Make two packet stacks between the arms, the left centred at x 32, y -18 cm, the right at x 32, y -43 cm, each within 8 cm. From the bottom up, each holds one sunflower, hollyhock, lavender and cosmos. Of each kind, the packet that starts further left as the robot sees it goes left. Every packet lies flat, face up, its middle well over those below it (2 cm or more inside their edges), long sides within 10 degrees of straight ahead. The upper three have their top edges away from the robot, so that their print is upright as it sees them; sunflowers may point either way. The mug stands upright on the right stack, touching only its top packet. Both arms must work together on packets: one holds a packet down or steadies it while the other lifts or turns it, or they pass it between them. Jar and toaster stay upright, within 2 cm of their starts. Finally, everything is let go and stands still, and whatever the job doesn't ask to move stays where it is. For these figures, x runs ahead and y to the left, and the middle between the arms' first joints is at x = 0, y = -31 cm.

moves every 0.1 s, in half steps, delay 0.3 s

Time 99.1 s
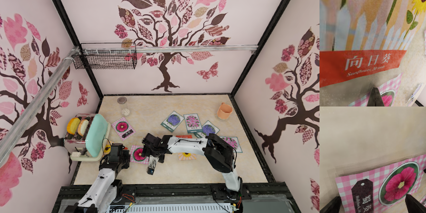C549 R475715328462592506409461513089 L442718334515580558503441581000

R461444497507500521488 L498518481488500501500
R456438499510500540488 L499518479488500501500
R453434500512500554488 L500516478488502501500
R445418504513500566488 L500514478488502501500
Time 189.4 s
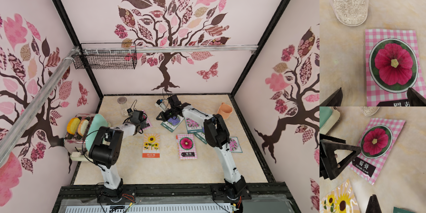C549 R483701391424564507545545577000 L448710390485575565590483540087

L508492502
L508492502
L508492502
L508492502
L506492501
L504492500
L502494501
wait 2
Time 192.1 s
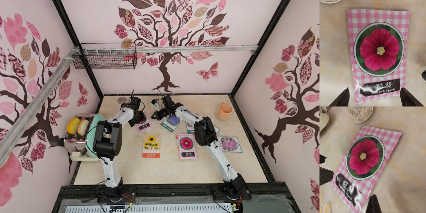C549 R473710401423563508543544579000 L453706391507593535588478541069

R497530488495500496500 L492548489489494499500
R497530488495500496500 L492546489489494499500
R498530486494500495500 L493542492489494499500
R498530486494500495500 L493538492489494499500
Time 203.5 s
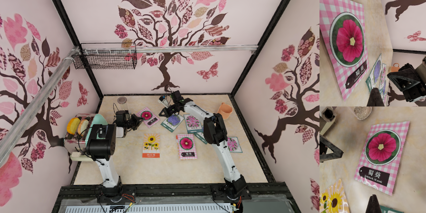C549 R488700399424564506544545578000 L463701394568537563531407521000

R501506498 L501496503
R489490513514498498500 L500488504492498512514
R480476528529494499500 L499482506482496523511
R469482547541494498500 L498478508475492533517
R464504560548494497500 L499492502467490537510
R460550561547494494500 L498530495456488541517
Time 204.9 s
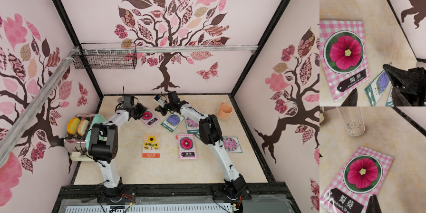C549 R480702413421556526535505594000 L465692403545570556559430540050

R496580500498504495500 L474588467448484548500
R497576496496504494500 L473590463457486539500
R497572496496504494500 L473588460465488527500
R497572496496504494500 L471584459471490519500
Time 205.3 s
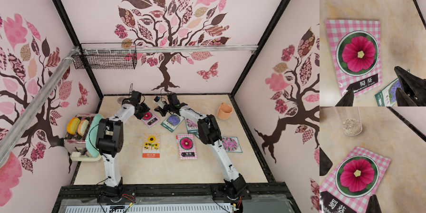C549 R479705414421554529534500594000 L466698404528584546568449552057

R498570495495504493500 L476578466478490514500
R498570495495504493500 L480574468479492512500
R498572495495504493500 L483574470480492510500
R500570496495504493500 L485572475482492509500
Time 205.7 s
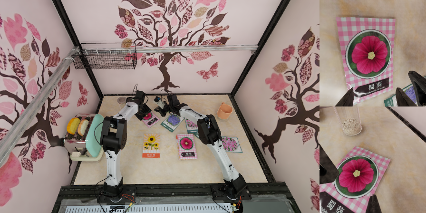C549 R479705415420553530534499594000 L465703403519590539572460557057

R498572495495504493500 L485572475482492509500
R498572495495504493500 L485572475482492509500
R498572495495504493500 L484568477482494509500
R499572493495504493500 L484564477482494509500
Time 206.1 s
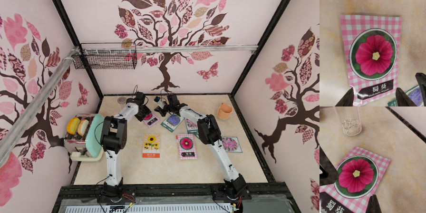C549 R479705415420553530535499594000 L465705402518591538572461558057

R499572493493504492500 L485560475482494509500
R499564493493502492500 L486558473482494509500
R498548495496502494500 L486558473482492509500
R497536496 L486558473482492509500
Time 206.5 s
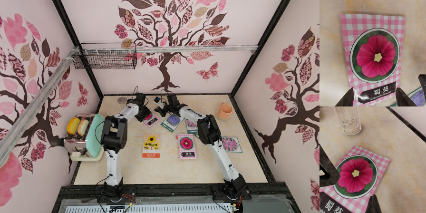C549 R479707415421553530535499594000 L464707403518591538572462558057

R497534496 L483558474482492509500
R497534496 L483558474482494509500
R497534496 L484558473482494509500
R497534496 L484558473482494509500
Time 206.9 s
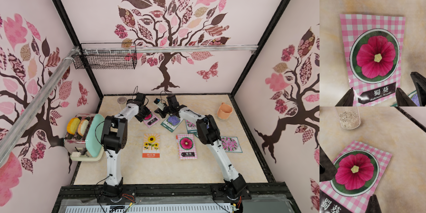C549 R479710414422555530535500594000 L464707403517591538572462558057

R497534496 L484558473480494508500
R497534496 L484556473482492509500
R497532496 L486556473482494509500
R499524497 L486556473482494509500
R501512498 L486556473482494509500
L486556473482494509500
L484556473482492509500
R501496503 L484556473482492509500
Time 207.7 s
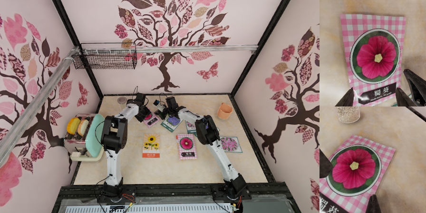C549 R478714414423556529536500593000 L464707403517591538572462558057

R500496500 L484556473482492509500
R500496500 L483556474482494509500
R500496500 L483556474482494509500
R500496500 L487550476483494507500
R502496501 L489540477486494506500
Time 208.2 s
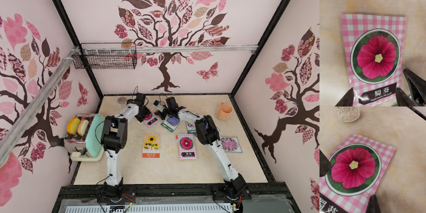C549 R479715414423557530536500593000 L464708403517591538572462558057

R500496500 L491536478487496505500
R500496500 L490536480487496505500
L490536480487496505500
R500496500 L491534478487496505500
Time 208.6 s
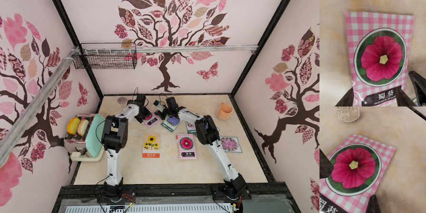C549 R479715414423557530536500593000 L464710402516592537572464560057

R502496501 L493534479487496505500
R500496500 L493534479487496505500
R500496500 L493534479487496505500
R500496500 L493534479487496505500
R500496500 L491534478487496505500
R500496500 L490532480488496506500
R500496500 L493526483491498505500
L494516488494498504500
L495512491494498504500
R500496500 L495512491494498504500
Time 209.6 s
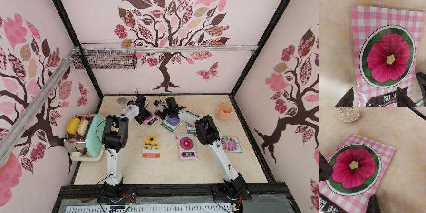C549 R479715414423557530536500593000 L463712400515593534571466561057

L495512491495498502500
L496510494
L496510494
L498510495
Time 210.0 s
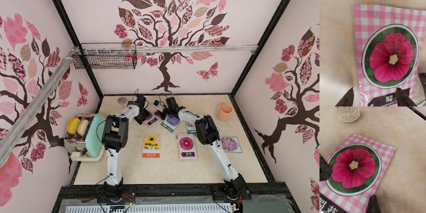C549 R479715414423557530536500593000 L463713400514593533571467562057

R499498497 L498510495
R497500492 L498510495
R497504492 L496510494
R495502496 L496510494
R497504496 L498508495
R498510495 L498508495
R498512495 L498508495
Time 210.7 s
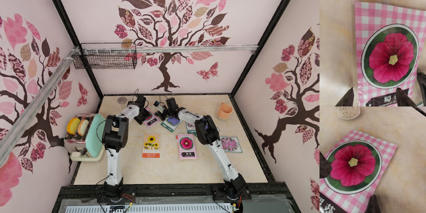C549 R479716413423556530536500593000 L463713400514593533571467562057

R498516495 L496508494
R500516496 L498508495
R501514494 L498506495
R501514494 L498508495
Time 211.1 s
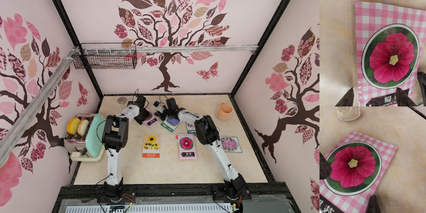C549 R478716414422555530535499594000 L463713400514593533571467562057

R501516494 L495508496
R501514494 L498508495
R501514494495500497500 L498508495
R501514494495500497500 L498506495
R501516494495500497500 L498506495
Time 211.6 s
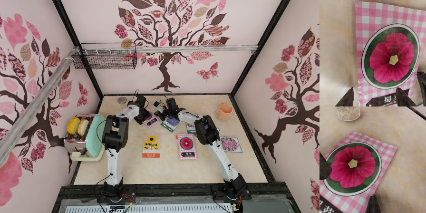C549 R478716414422555530535498594000 L463713400514593533571467562057

R501514494495500497500 L497506496
R501514494495500497500 L496508494
R501514494495500497500 L497506496
R501514494495500497500 L498506495
R501516494495500497500 L498506495
R501516494495500497500 L498514495490502511506
R501518494 L500524496484506519506
R501520494 L503524499485504517500
R501522494 L502520496489504514500
R501522494 L503520495491504509500
R501524494 L505520498492502507500
R501526494 L513518506493502505500
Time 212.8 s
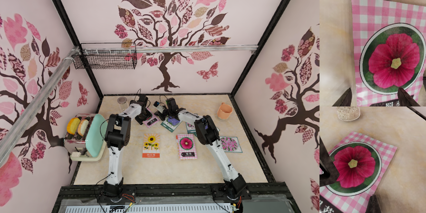C549 R478716414422555530535498594000 L463715401509595529573474563062

R501526494 L518518509494502504500
R501528494 L522516510
R501528494 L521516508
R501528494 L522514510
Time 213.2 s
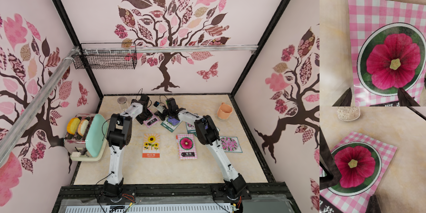C549 R478716414422555530535498594000 L464716402506596527574477563062

R501528494 L523510511
R501528494 L523504513
R501528494495500497500 L523496513
R499528493495500497500 L521482512509502486500
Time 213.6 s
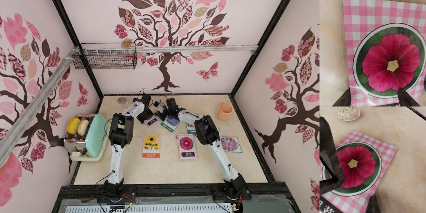C549 R478716414422555531536498593000 L465716402503597524575481564063

R501526494495500497500 L521466512517502479500
R499526493495500497500 L521454512525502470494
R499526493495500497500 L523446513529504463494
R501526494495500497500 L525438517529504463495
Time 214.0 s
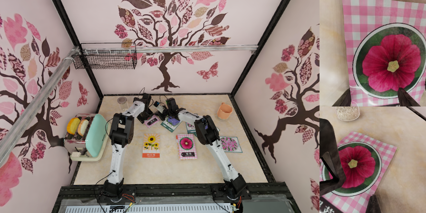C549 R478716414422555531536498593000 L465716402503597524575482564063

R499526493495500497500 L524440525527502471500
R499526493495500497500 L520436527530502470495
R500524491495500497500 L520434527535502468495
R500524491495500497500 L521428530540502464500
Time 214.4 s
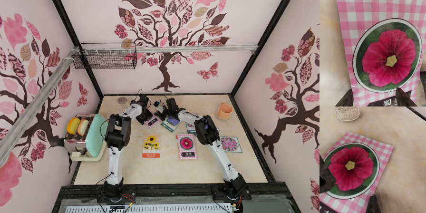C549 R478716414422555531536498593000 L466715400514595529572470563057

R500524491495500497500 L522428533534502470500
R500524491494500499500 L519428534539502465500
R500522491494500499500 L519432534544504459500
R499520488492498498500 L518432531552504452494
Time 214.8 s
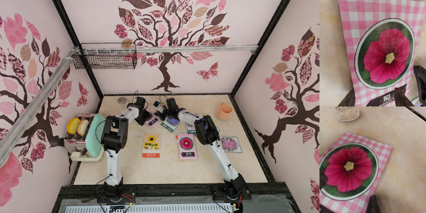C549 R478716414422555531536498593000 L466714399523590536568459561052

R499520488492498498500 L518430535556502449494
R499518488492498498500 L519430538553502454492
R499518488492498498500 L521428539550504460495
R499518488492498498500 L523426540542506472500
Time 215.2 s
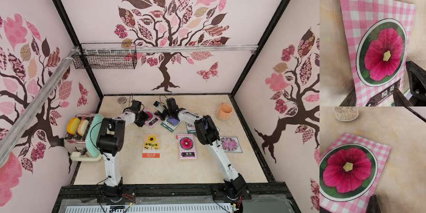C549 R478716414422555532536497593000 L466714398535581546559442557048

R497518488492498498500 L524426538536506480500
R497518488492498498500 L519432534528506487500
R499518488492498498500 L515444520520506490500
R499518488492498498500 L511454514517506493500
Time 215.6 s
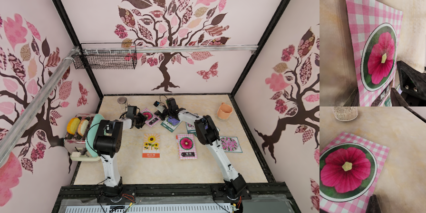C549 R478716415423555532537497593000 L465713400545569557548428550043

R499518488492498498500 L512456512514506494500
R499518488492498498500 L511458510513504495500
R499518488492498498500 L511460510513504495500
R498516490495498497500 L509460509513504495500
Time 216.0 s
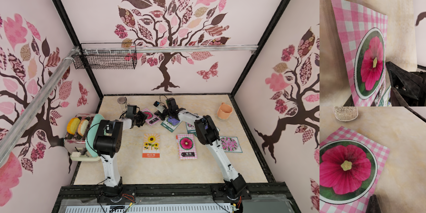C549 R478716414422555532537497593000 L467710402548565560546424545043

R500516491495500497500 L508460511513504495500
R499516493 L508460511512504494500
R501516494 L509460509512504494500
R501516494 L509460509512504494500
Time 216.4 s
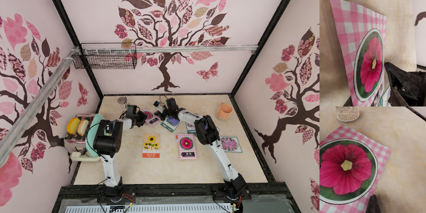C549 R478716414422554531536498593000 L467710402548564560546423545043

R499516493 L509460509513504495500
R499516493 L509460509513504495500
R501516494 L509460509513504495500
R501516494 L509462509511504496500
R499516493 L509462509511504496500
R499516493 L507464508511504496500
R501516494 L507464508511504496500
R501516494 L507464508511504496500
R499516493 L507464508511504496500
R501516494 L505464509511502496500
R501516494 L505468507510502498500
R499516493 L505474507508502497500
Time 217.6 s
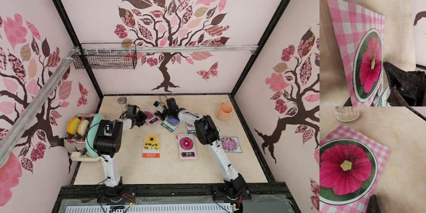C549 R478716414422554531536499593000 L467709402549563560546423544043

R499516493 L504478506507502499500
R499516493 L502478505507502499500
R501516494 L504480506507502499500
R499516493 L505480504507502499500
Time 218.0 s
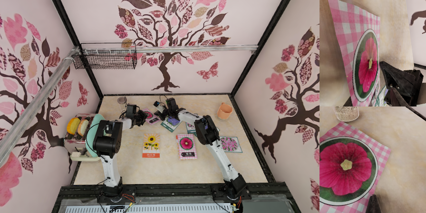C549 R478716414422554531536499593000 L467708403549562561545422543043

R501516494 L504478506507502499500
R501516494 L502480505505502498500
R501516494 L502480505505502498500
R501516494 L505480504505502498500
R499516493 L505480504505502498500
R501516494 L505480504505502498500
R501516494 L503480504505502498500
R501512494 L503482504515502487494
R501510494 L501482503524502478494
R501508494 L498490499526500473488
R501506494 L495488506528500474488
R501500494 L497486512525500481488
R501496494 L497496512518502486488
R501490494 L497504507511502492488
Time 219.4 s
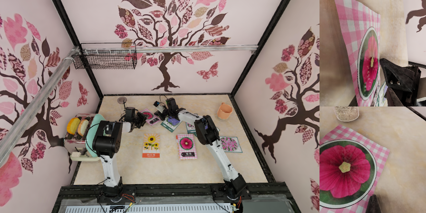C549 R478716414422555531536499593000 L467709401554554565539416538030

R501484494 L496510503504502495489
R505472498 L497510501502502496492
R510462503 L497508501501502498494
R520448505 L495498497503500495495
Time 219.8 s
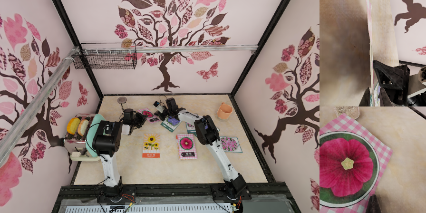C549 R478716414422555530536499593000 L467707402557545569533411531012

R528434507 L492486498507500490495
R544422506 L489470495514500485495
R557412505 L487454496518500480504
R556408509509500504500 L489450499519500484500
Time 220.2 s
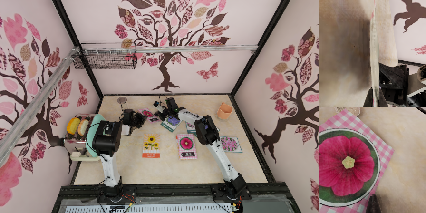C549 R479716413423557529536502593000 L467707402558544569532410530006

R548406521514500507500 L493450501517502488500
R536402526518500509500 L496452503515502492500
R528400525522500509500 L496460500512502493500
R525398523522500509500 L493468497512502494500
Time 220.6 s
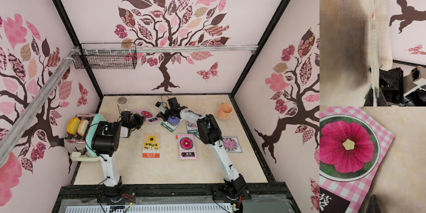C549 R484716409425562524535507593000 L465705400560537571525407528006

R524396525524500509500 L493474497510502494500
R519396529523502511500 L494476499509502495500
R517396530525502512500 L497476501508500497500
R513396533525502512500 L497478501507500499500
